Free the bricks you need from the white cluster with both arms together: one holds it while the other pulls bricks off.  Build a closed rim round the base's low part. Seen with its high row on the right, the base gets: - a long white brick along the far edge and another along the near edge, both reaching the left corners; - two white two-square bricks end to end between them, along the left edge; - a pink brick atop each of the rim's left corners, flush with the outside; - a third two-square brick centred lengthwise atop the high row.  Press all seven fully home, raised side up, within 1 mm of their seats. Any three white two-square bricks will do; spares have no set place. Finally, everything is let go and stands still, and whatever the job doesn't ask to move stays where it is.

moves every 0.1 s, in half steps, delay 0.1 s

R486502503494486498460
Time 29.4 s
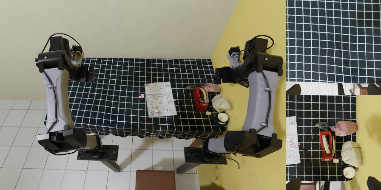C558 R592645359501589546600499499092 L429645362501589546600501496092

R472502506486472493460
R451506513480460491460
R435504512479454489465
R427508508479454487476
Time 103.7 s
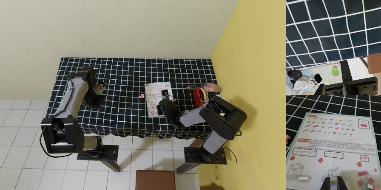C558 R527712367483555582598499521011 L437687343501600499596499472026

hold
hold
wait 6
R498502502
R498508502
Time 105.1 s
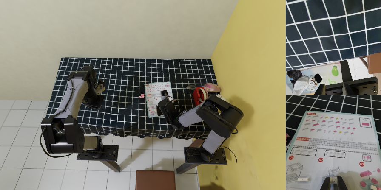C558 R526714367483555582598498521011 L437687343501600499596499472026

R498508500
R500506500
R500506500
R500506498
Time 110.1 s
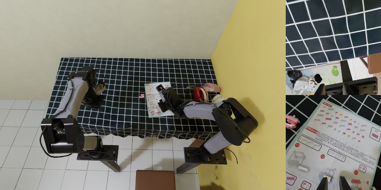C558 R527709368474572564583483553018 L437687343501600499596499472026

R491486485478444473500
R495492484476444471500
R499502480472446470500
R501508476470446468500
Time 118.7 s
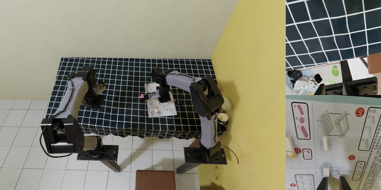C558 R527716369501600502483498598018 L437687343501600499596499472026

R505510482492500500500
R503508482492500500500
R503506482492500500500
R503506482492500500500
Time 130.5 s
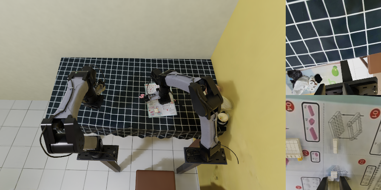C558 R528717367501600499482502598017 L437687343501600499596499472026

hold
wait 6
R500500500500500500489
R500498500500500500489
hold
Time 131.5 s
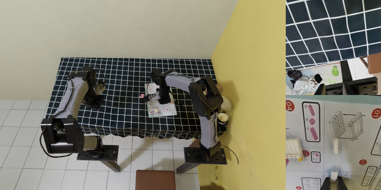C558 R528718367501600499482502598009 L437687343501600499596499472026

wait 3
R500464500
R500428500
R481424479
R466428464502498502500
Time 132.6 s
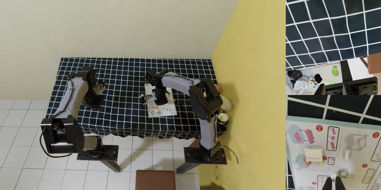C558 R522712361502600498479503598007 L437687343501600499596499472026

R484476469
R484478467
R486476473
R485474481506502504500
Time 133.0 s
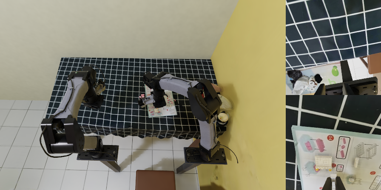C558 R520713357504600496479504598007 L437687343501600499596499472026

R483472485506502506500
R481474487508502506500
R481474489508502506500
R484472493508504506500
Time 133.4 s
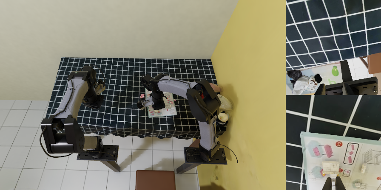C558 R519714355504600496478505597007 L437687343501600499596499472026

R488470497508504506500
R490470501508504506500
R492470502508504506500
R490470501508504506500
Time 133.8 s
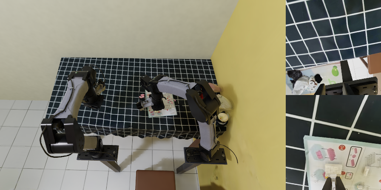C558 R518714354505600495478505597007 L437687343501600499596499472026

R490470501508502506500
R490470501508502506500
R492470502508502506500
R490470501508502506500
R490470501508502506500
R490470501508502506500
R492470502508502506500
R490470501508502506500
R492474502508502506500
R494480502506502504500
R494482502504502504500
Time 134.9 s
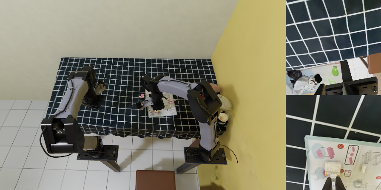C558 R518712354503600497479504598007 L437687343501600499596499472026

R494482502504502504500
R494482502504502504500
R494482502504502504500
R494482502504502504500
R494482502504502504500
R494482502504502504500
R496486502
R496492500
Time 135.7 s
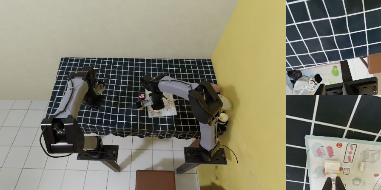C558 R517711354502600498479502598007 L437687343501600499596499472026

R498496500
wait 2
R498504500
R496510500
R496514500500502500500
R496520500
R498524500500504500500
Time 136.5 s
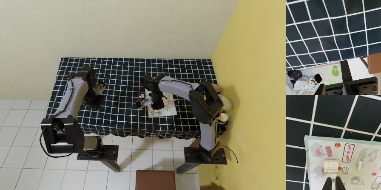C558 R517710354501600499480501598007 L437687343501600499596499472026

R500526500
R500526500
R500526500
R500526500
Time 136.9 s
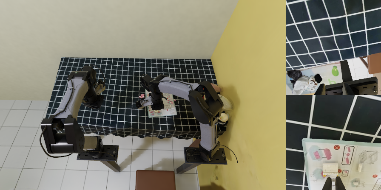C558 R516712355501600500481500598007 L437687343501600499596499472026

R500526498
R500524498
R502524496
R502522496
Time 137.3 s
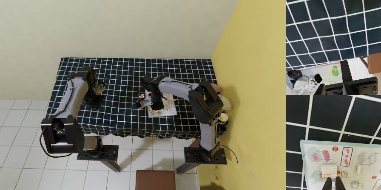C558 R516712355500600501482499598007 L437687343501600499596499472026

R504522496
R502522496
R502522496
R502522496
R502522496
R502522496
R502520496
R504520496
R504516496
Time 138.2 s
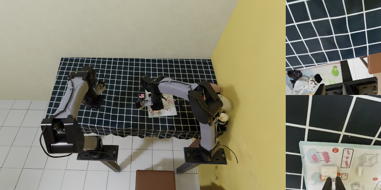C558 R516713355500600500482500598007 L437687343501600499596499472026

R502512498
R502510498
R502510498
R502510498
R502510498
R502510498
R502508498
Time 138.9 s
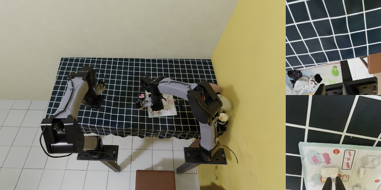C558 R516714355501600500482500598007 L437687343501600499596499472026

R502506498
R502506498
R502506498
R502506498
R502506498
R502506498
R500506500
R500508500
R500506500
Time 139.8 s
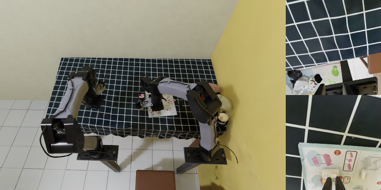C558 R517715354501600499482501598007 L437687343501600499596499472026

R500506500
R500506500
R500506500
R500504502
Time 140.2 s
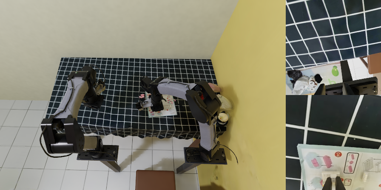C558 R517716354501600499482501598007 L437687343501600499596499472026

R500504502
hold
hold
hold
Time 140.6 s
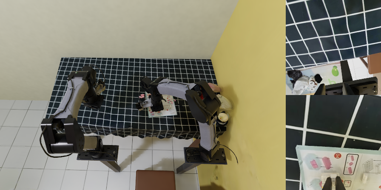C558 R516716354501600499482501598007 L437687343501600499596499472026

hold
R502504498
R502506498
R504506496
R504508496498500498500
R504508496
R504508496
R504508496
R504508496
R504508496
R504508496
R504508496
R504508496
R509508482492500496500
R512506471486498495500
R514506463484498493500
R514506467486498493500
R512506471486498495500
R509504477490500495500
R507504482492500498500
R505504488494500498500
R504502494498500498500
R502502500500500500500
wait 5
R509502480492500496500
R516502467484498493500
R521504457480498491500
R518502461482498493500
R516502467486498493500
R511500475488498495500
R509500480492500496500
R507500486494500498500
R505498490496500498500
R502498496498500500500
R500496502500500500500
R498496504
R498496502
R498496502
R498496502
R498496502
R498496502
R498496502
R498496502
R498496502
R519500485492500492500
R534502470487500485500
R546504459483500481500
R544504461483500481500
R538504468487500485500
R532504474489500487500
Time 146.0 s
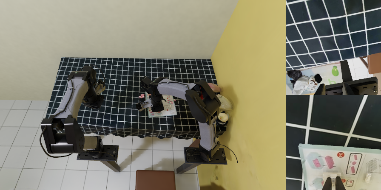C558 R517716353503600497482503598007 L437687343501600499596499472026

R519502485494500492500
R508500496498500498500
R504500500500500500500
R498500504502500502500
R496498508504500504500
R489498513506500504500
R485496517508500506500
R485496519510500509500
R485496517508500508500
R485496517508500506500
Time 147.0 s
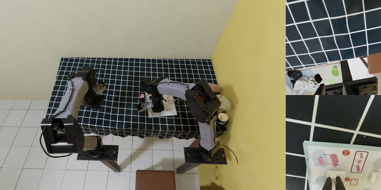C558 R518716353504600496482505598007 L437687343501600499596499472026

R487496515508500506500
R489496513506500506500
R489496513506500506500
R489496513506500506500
R489496513506500506500
R489496513506500506500
R489496511506500504500
R491496510506500504500
R489486511508500506500
R489476511510498509500
R489452511510498509500
R491428510510498509500
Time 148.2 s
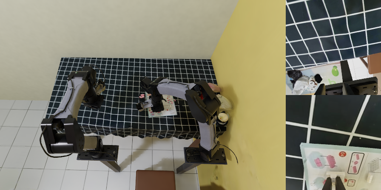C558 R517716353503600497482503598007 L437687343501600499596499472026

R509416523510498509500
R530410530508500506500
R555416527
R570426528
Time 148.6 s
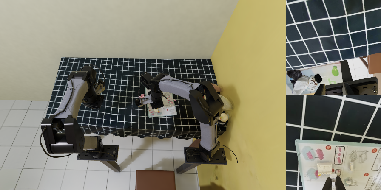C558 R516709358498600503482497598007 L437687343501600499596499472026

R573442526498496496500
R565452520498492496500
R557458515498492498500
R549462511498492498500
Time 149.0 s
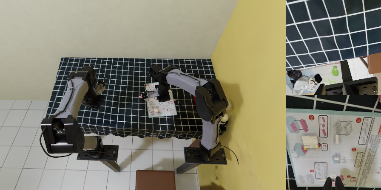C558 R526705365499600502484498599007 L437687343501600499596499472026

R542464506498492498500
R534466504498492498500
R526468498498494498500
R523474491496494498500
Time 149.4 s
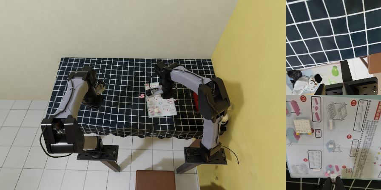C558 R530704369499600502483498598007 L437687343501600499596499472026

R519482485496496498500
R517488483494496496500
R517494481494498496500
R517500481492498496500
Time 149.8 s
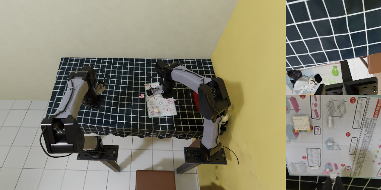C558 R531704369499600502482498598007 L437687343501600499596499472026

R517500481492498496500
R517500481492498496500
R517500481492498496500
R517500481492498496500
R517500481492498496500
R515498481494498496500
R511498485
R507496488
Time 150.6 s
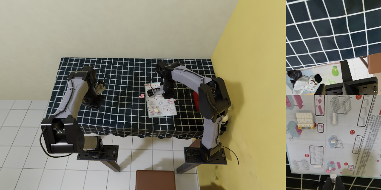C558 R532704368500600500481500598007 L437687343501600499596499472026

R506494492
R504494492
R504494492
R504494492
R504494492
R504494492
R504494492
R504494494
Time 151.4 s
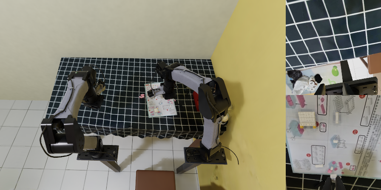C558 R533705367501600499481501598007 L437687343501600499596499472026

R502492498
R502492500
R500490500
R500490500
R500492500
R500490502
R500490502
R500490502
R500492502
R500490502
R500500502
R500512504
R498518504
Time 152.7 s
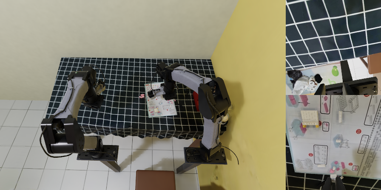C558 R533705366502600497481503598007 L437687343501600499596499472026

R495520510
R491516518508500504500
R491518520508500504500
R491520520508500504500
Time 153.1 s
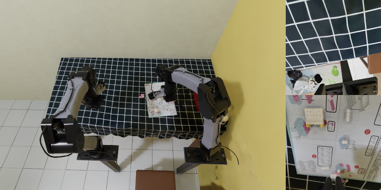C558 R534707364503600496481505598007 L437687343501600499596499472026

R491520520506500504500
R491520520506500504500
R491522520506500502500
R491522518
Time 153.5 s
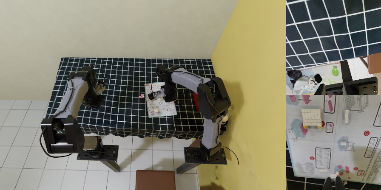C558 R534708365502600497480504598007 L437687343501600499596499472026

R491520516
R493518516
R493518514
R495518512
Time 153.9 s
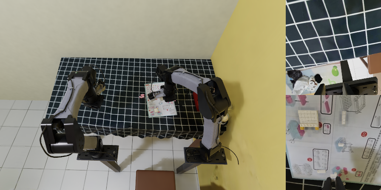C558 R534709366501600498480502598007 L437687343501600499596499472026

R495516510
R496516508
R498516508
R498516508
R496516508
R496516508
R498516508
R498516508
R498516508
R498516508
R498516508
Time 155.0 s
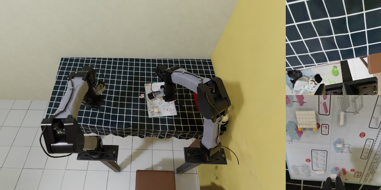C558 R533709366501600498480502598007 L437687343501600499596499472026

R498514506
R498508504
hold
hold
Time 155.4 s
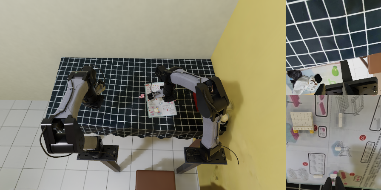C558 R533711367501600498480502598007 L437687343501600499596499472026

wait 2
R502506502
R502512502
R504518502
R504520502
R506518504
